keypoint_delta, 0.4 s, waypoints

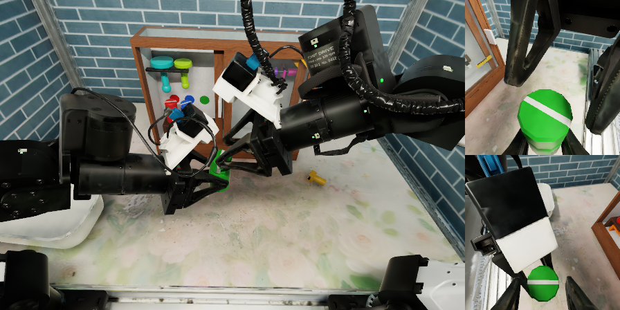R 0 235 266, -84 52 15, 17 0 99, 46. L -16 294 266, 87 37 32, 35 -2 -93, 34. Camera 522, 2 68 74, 100 -3 0

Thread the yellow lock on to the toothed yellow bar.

R510501499500501494502502503 L503495500492491533516489470
